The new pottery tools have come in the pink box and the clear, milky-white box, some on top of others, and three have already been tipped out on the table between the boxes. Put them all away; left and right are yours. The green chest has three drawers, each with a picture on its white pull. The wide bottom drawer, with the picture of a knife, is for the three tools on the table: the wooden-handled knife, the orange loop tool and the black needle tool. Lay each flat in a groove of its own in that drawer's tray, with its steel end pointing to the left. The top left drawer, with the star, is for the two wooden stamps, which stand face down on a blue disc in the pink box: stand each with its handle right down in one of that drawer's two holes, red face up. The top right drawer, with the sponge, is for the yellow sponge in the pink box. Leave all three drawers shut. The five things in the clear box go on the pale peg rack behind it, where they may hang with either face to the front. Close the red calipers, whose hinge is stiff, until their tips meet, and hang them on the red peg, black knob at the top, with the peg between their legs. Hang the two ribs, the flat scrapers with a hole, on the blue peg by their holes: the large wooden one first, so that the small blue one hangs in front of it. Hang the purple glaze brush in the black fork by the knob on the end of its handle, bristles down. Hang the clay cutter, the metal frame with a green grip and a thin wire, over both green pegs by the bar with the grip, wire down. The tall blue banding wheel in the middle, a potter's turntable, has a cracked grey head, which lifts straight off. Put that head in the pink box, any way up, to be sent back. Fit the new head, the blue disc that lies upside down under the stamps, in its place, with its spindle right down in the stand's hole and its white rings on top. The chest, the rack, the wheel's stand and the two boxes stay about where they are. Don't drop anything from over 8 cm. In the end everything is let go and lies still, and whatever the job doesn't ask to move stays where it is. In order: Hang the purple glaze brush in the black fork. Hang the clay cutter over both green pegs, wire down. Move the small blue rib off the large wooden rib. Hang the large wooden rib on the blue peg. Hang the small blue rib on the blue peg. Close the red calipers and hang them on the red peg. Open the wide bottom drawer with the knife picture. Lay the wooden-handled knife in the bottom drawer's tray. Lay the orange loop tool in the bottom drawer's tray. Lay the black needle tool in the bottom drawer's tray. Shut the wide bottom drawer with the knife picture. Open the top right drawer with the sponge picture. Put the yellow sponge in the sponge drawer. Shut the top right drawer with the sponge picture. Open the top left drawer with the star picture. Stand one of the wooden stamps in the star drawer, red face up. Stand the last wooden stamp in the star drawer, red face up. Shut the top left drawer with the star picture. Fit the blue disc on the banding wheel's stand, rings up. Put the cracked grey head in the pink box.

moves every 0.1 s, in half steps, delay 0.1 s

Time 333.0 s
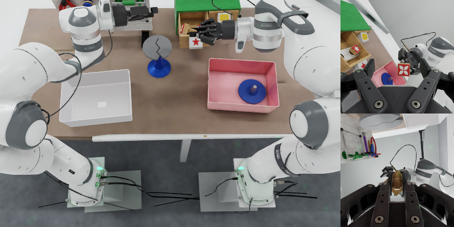C568 R518697419401512506492486401019e603643306 L490684430596514526527421445080e395645304

R477510553499510520490 L561534500
R496516544499508508490 L556532507
R505512537499510504490 L549530509
R507512535499510504490 L549530509
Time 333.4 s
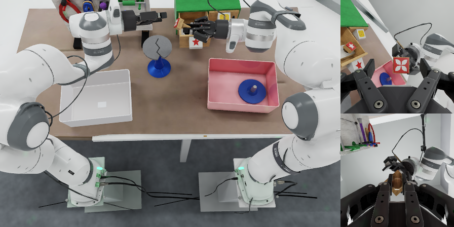C568 R513696422400501507493484402019e599644311 L498688428596514526527421445080e397645304

R506514533499510504490 L547526510
R505518527500508502490 L545522512
R501520520 L539518513
R500514514 L536516515506500499493
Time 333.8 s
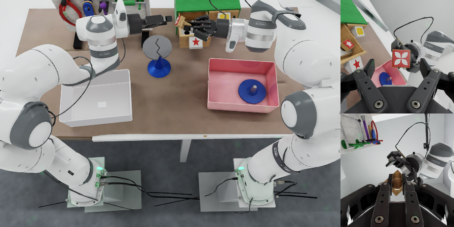C568 R513696425401499510490484402019e599644312 L502691426596515526527421445080e399645306

R501506510 L534514515506500499493
R501500504 L534514517506500499493
R502496502 L536514517
R502496498 L536512517
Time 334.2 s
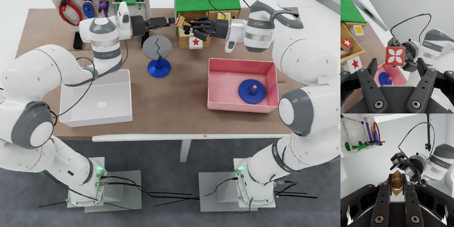C568 R513698427401499511489484402019e598645314 L505692426596514525526421445073e399645306

R501498496 L532510518
R501498496 L528508520
R501498496 L523506521
R501498494 L521504523
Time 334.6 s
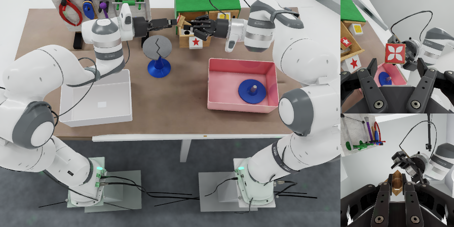C568 R513698427401500511489484402019e598645314 L506693425596515525526421445073e400645307

R501498496 L521504523
R501498496 L521504523
R501498496 L519506521
R501498496 L514504516
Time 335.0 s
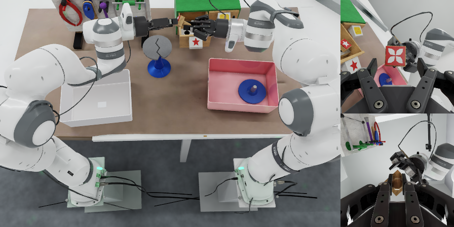C568 R513698427401500511489484402019e598645314 L508693426596514526526422444073e401645308

R501498496 L507502509
R501498496 L499498504
R503498496 L496496499
R503498496 L493494495
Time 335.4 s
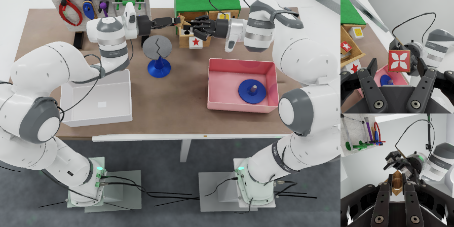C568 R513698427401500511489484402019e598645314 L510694428596514526526422443073e403646310

R503498496 L493496495
R501498496 L495496495
R501498496 L495496493
R501500496 L497496492
R501502496 L497496492
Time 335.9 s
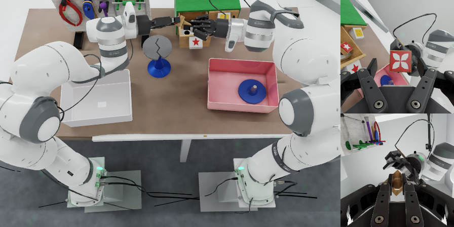C568 R513697427401500511489484402019e598645314 L509694429596514526527422443073e403646310

R501502496 L497498492
R501502496 L497498494
L497500494
L497502494
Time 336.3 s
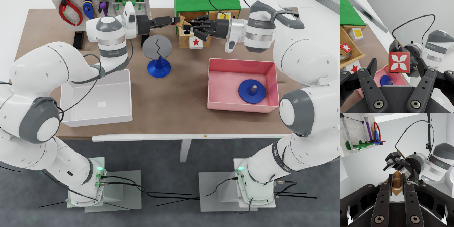C568 R513698427401500512489484402019e598645314 L509693429596513526526422443073e403646310

L497504494
L497504496
hold
hold
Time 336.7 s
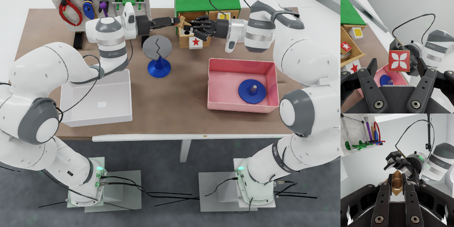C568 R513698427401499512489484402019e598645313 L509693428596513526526422443073e402646310

hold
hold
hold
L502500500500500500460
L502500500500500500460
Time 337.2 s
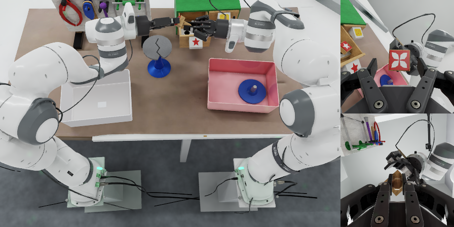C568 R513698427401499512489484402019e598645313 L509694428596513526526422443073e402646310

L502500500500500500460
L502500500500500500460
L500502502500500500461
L500502502500500500463
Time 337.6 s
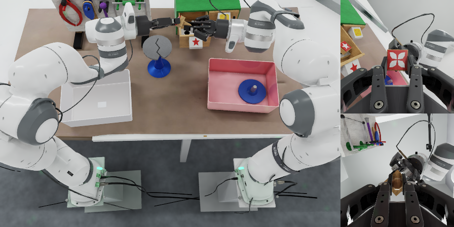C568 R514698427401500512488484402019e598645313 L509693427596513526526422443038e402646309

L500502502500500500463
L500502502500500500463
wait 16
R498498498500498500527
R498498498500498500527
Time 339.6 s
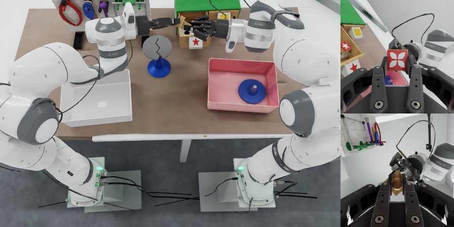C568 R514698427401500512488484402019e598645313 L509693427596513526526422443038e402646309

R498498498500498500527
R501502504500502500519
R505510511498504498506
R507512511 L502494500
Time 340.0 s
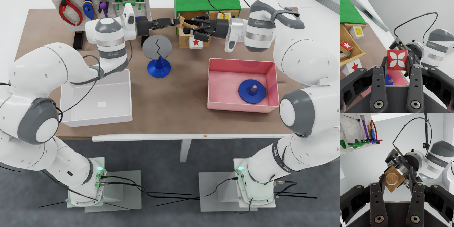C568 R513696425400499509491484402046e598645313 L509694428596514526526422443038e402646310

R507512511 L502494500
R507512511 L502494500
R505512511 L502494500
R503508508 L502494500
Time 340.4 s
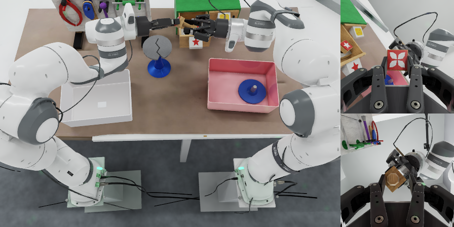C568 R513697426401499510490484402046e598645313 L509694428596514526527422443038e402646310

R501506504 L502494500
R502506502 L502494500
R500504502 L502494500
L502496500
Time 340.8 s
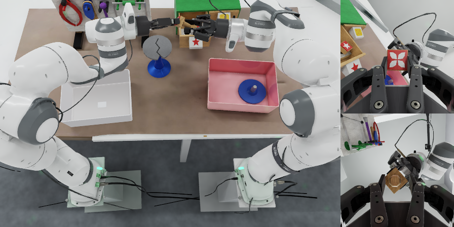C568 R513697426401500511489484402046e598645313 L509694428596513526526422443038e402646310

hold
hold
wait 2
R529504498500500498500 L490496503
R559506496501502496500 L477490507500500502490
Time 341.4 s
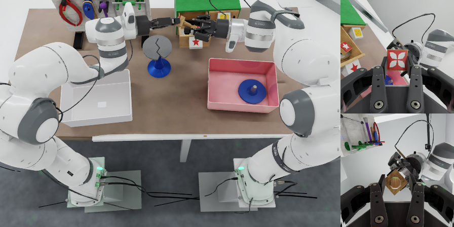C568 R514697426401500511489484402046e599645313 L509693428596513526526422443038e402646310

R580506490 L469486508
R590510478500498484500 L476494515506508513490
R590510461501494474500 L485504520511516524490
R583510450501492462500 L500516528516522532490
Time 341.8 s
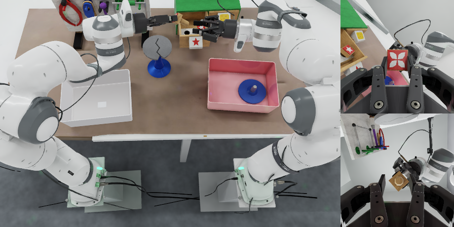C568 R524702428401506512487484402046e600644313 L506692430596514526527425440038e402646310

R578508448502492456500 L513528542517524539490
R575510449502494452500 L523540552519524543490
R573514453503494450500 L529546558518524545490
R571518455503494450500 L528546562518524545490
